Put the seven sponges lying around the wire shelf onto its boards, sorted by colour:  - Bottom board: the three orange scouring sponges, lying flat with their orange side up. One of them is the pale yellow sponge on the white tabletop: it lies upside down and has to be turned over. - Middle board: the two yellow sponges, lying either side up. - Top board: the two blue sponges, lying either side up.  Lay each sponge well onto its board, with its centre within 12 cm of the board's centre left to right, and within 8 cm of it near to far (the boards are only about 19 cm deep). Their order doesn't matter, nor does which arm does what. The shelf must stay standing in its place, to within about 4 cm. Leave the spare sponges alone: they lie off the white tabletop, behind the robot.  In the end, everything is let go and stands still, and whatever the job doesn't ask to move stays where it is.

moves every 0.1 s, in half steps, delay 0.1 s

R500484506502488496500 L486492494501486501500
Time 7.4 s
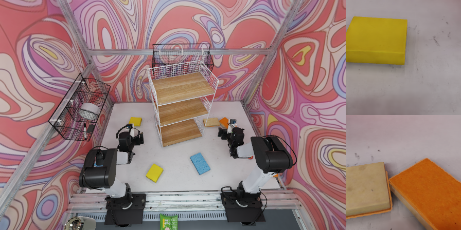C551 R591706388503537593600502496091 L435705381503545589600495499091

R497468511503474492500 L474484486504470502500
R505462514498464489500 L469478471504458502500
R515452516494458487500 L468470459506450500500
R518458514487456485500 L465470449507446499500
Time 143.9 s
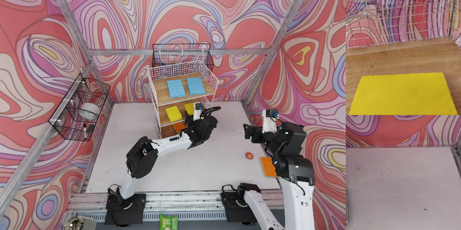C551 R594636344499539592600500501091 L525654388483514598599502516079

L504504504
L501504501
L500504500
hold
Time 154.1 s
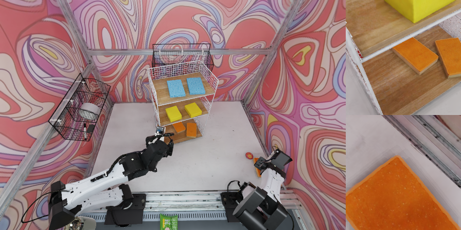C551 R633710324541580544573500432060 L487662347524543587596501473090

R499492501503484497531 L484498501500504500500
R496484501506470495531 L470498500499508501500
R498480491506462495516 L445496501499508499500
R497478481506458495500 L431496501499508501500
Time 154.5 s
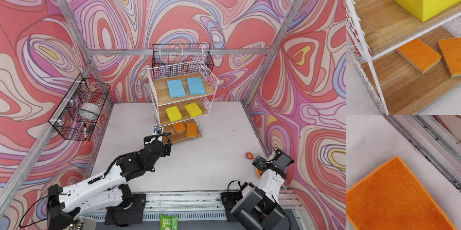C551 R633709323540579547576500435091 L483661347524543587596500473090

R492486485504460496500 L448500499497510503500
R484488485504456496500 L451504496498512504500
R481488485504452496500 L448508496496512504500
R484488488504460496500 L456512496496510504500
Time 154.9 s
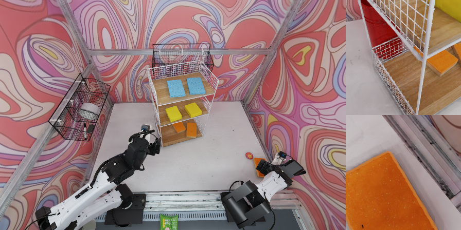C551 R635706318536577552584498445091 L470659348523541588597499475090

R482486489506456495500 L461506492497512503500
R480490486506454495500 L465502491500512503500
R480494475507454496500 L459506494500508503500
R477494478507452496500 L466504493500508503500
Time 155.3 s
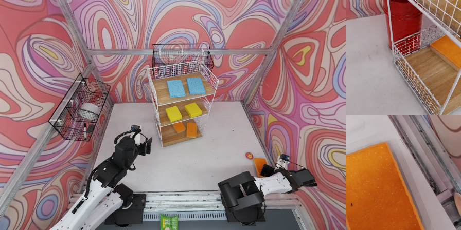C551 R637704312532576556590494456091 L459660347520542589598499479090

R473496482510452496500 L482502492499510501500
R470494484511450498500 L489500494499510501500
R467496484513454499500 L496500496500510500500
R465494488514458501500 L500496497503510500500
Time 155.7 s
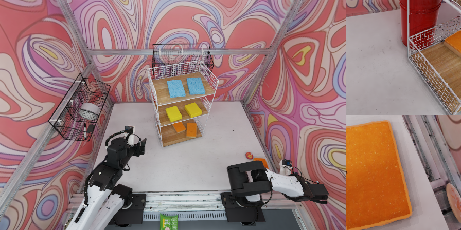C551 R638703306524576560596493471091 L452661346517543589598500481090

R465494497514464501500 L504494499503510500500
R463492501515470502500 L507494499503508500500
R464492502518476505500 L506494500503508500500
R464494502518482508500 L506492500503506500500
